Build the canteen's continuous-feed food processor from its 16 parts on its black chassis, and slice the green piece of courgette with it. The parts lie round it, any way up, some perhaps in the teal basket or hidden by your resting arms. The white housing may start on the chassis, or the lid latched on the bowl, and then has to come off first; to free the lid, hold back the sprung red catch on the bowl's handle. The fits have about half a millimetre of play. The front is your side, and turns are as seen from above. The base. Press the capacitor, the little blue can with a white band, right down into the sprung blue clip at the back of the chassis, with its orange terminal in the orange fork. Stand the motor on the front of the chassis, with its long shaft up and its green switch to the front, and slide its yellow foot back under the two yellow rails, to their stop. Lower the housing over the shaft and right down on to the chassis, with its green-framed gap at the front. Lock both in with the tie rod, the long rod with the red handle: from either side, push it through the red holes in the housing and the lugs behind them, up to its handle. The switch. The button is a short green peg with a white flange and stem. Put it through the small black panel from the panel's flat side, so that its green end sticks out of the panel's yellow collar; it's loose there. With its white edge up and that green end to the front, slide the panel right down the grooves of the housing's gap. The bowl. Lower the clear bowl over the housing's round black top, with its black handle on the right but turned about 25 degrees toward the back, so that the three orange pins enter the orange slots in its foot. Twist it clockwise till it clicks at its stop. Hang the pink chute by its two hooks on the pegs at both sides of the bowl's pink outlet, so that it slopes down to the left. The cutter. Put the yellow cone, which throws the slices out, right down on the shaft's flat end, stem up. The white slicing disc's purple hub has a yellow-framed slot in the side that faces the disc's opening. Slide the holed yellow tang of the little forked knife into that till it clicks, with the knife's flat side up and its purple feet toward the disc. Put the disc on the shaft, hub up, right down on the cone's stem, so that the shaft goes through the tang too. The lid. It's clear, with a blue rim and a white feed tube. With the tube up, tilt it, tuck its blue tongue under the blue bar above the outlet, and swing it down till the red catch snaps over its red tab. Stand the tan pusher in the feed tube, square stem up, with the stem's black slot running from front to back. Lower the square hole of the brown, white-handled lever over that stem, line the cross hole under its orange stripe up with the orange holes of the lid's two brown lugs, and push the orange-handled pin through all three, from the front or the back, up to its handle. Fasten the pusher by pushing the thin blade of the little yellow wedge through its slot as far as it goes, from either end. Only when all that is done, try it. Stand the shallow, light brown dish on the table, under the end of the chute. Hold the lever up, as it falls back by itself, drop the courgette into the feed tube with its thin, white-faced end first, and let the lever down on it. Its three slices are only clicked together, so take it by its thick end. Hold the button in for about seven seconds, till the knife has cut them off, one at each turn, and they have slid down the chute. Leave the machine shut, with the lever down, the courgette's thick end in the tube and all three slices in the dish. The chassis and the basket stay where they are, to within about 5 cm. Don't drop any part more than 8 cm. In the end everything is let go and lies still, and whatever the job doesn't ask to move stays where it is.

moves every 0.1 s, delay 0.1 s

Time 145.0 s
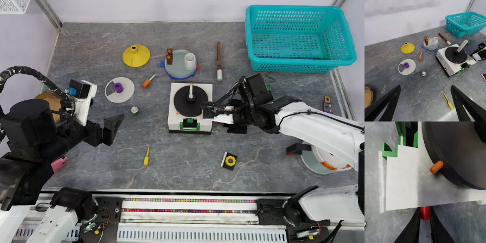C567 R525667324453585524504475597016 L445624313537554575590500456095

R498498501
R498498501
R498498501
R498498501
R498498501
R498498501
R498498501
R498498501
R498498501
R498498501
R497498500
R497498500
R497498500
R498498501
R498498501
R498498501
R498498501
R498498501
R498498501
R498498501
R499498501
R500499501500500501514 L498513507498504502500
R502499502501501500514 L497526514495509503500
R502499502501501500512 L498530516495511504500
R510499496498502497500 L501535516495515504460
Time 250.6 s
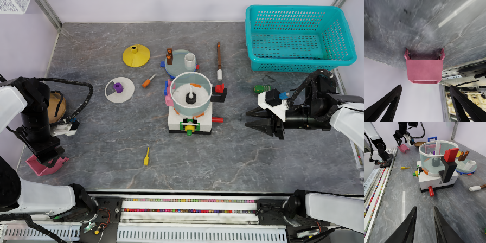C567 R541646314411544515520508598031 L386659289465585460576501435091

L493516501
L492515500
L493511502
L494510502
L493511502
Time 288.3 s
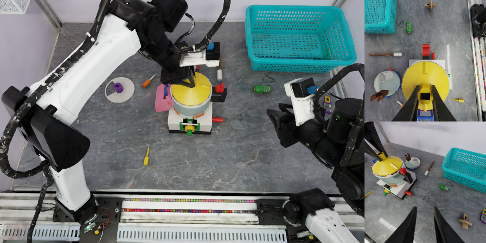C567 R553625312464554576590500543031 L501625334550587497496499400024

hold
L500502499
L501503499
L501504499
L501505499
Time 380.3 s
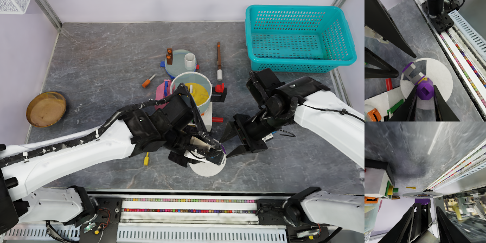C567 R523644290439575473533492406041 L510650288562578489460520411029

R508490506 L498502499
R506492505 L498502499
R505495504 L499502499
R504495504 L499502499
R503496505
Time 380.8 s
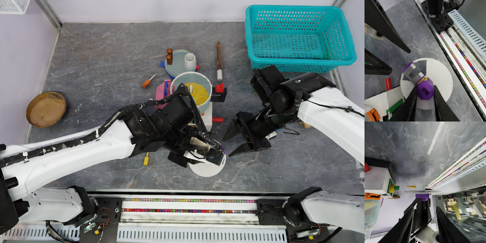C567 R524642291439575473533492406041 L510650288562578489460519411029

R503496506
R503497505
R503499503
R502501501
hold
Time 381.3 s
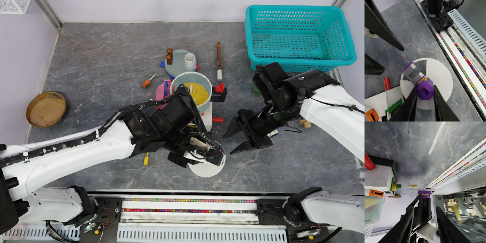C567 R525641292439575474533494406041 L510650288561578489459519411029

hold
hold
hold
R499500502505497501500 L493488495499497501490
R498499503510495501500 L485476489498493502490
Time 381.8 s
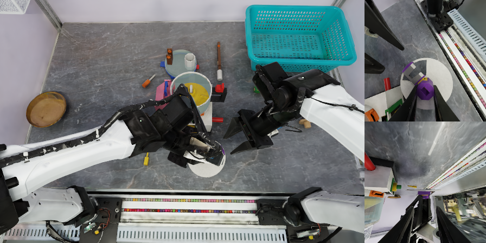C567 R525641292440576474533494406041 L510650287561578488459519410029

R497498505514492501500 L478465485497490503490
R497497506517492502500 L475455487497488502490
R497496506519491502500 L474455490496486504490
R497496505519491503500 L474455495496485505490
R497498503515493502500 L482463498497487504490
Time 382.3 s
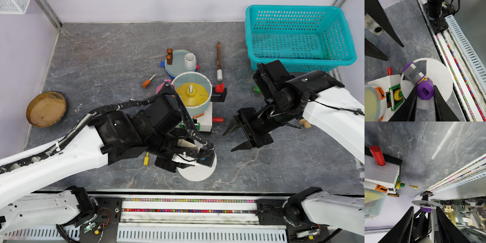C567 R525641294441579481540507409041 L502639284559580493469514406029

R497501503514492502500 L480463501497486503490
R497503502515492501500 L478461504497485504490
R497503502516491501500 L475455507497483504490
R498501502514493501500 L480460507499486502490
R497500504515493502500 L479461511498484503490
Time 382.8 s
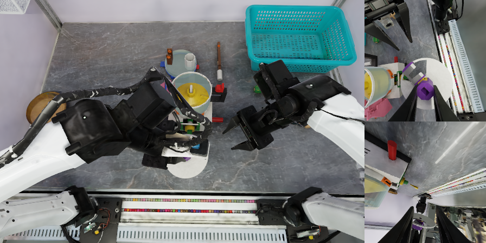C567 R525640295442581489547522414041 L495626284555583499483510402029

R497502504516492502500 L477463514497483504490
R497502504517491502500 L477460519497481504490
R496500505520490502500 L480463525497479505490
R496499507522489503500 L481470528495479507490
R495500507520490503500 L483476526495481507490
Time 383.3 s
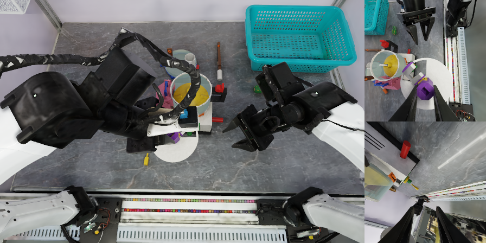C567 R525640296443582497554535424041 L489611292552585508503508400029

R495499508521490503500 L486480531496479506490
R494499509522489502500 L488482534496478505490
R494499508520490502500 L491485531497481504490
R494498509522490503500 L495491535498480504490
R494498509523490503500 L498496537498479504490
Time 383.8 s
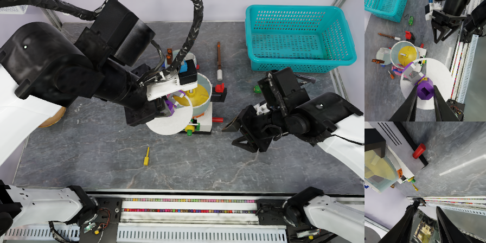C567 R525640298442581507561550439041 L486605305544588516526504404029

R494498508521490503500 L500497535498480503490
R493495510521490503500 L505503538499479503490
R493496511522490504500 L508508538500479502490
R493496510522490504500 L511509539501479502490
R493495509522490504500 L515513538502480501490
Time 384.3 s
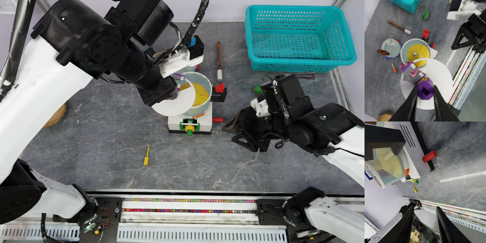C567 R525641300440578516566560456041 L489609318534592520546502411029

R492493510523490504500 L520515538504481499490
R492494510522490504500 L522516536505481499490
R492494509518492503500 L518509529505485498490
R492493510519492504500 L518510524505487498490
R492493510519493504500 L516507521505489498490
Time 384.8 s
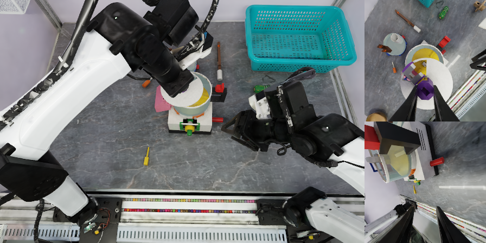C567 R525641301438574524569567473041 L494619328526593524562503422029

R493494509519493504500 L516507520505490498490
R493492509518493504500 L515510518504491499490
R493491508516494504500 L512506515504493499490
R493491509520492504500 L508501512504494499490
R493491510524490505500 L505496509504496498490
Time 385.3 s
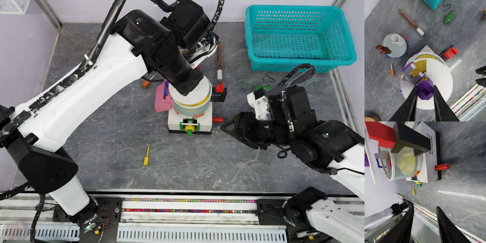C567 R525641302435571529571570487041 L499624332524593528568504427029

R492491511528488505500 L503496507504497499490
R491488513531487506500 L503496507504497499490
R490486513532486506500 L503496506503498499490
R490483513533486507500 L502497505503498499490
R490482513534485507500 L502497503
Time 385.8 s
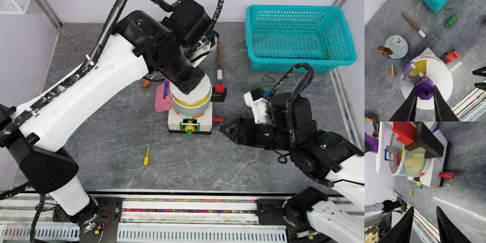C567 R525643304431563536570570514041 L499623334525592530570504429029

R490481512534485507500 L502498502
R490481511534484507500
R490480509535484507500
R490479508535484508500
R490478507535484507500
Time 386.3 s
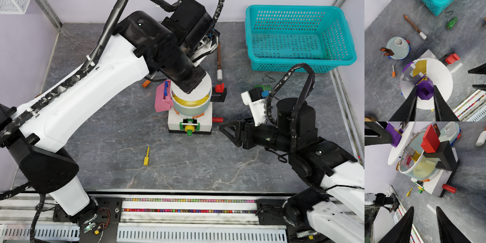C567 R524644307424550541565562544041 L500623334525591532571505430029

R490477507536484507500
R490478506536483507500
R492481503528487506500
R493481501521490506500
R493480499516493506500
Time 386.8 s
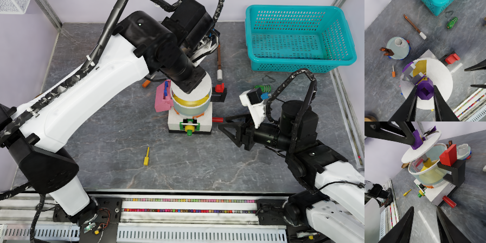C567 R523642310417537541555548568041 L500623334525591532571505430029

R495484499512495505500
R496488498509497504500
R497490498507498504500
R498491499506498503500
R498490500506498503500
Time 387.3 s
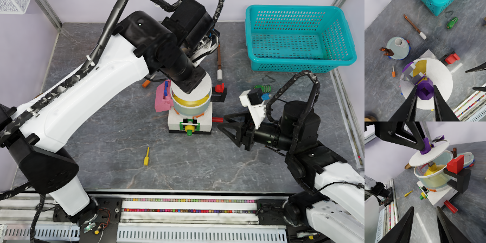C567 R522640310414532540551544574041 L500623334525591532571505430029

R498491501505499502500
R499494501503500501500
R500498501
hold
hold
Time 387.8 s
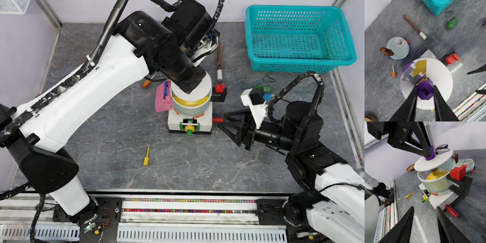C567 R521637310413527541549541577041 L500623334525591532571505430029

R500502500
R500502500
R501502500
R501502501
R501502501
R501502500
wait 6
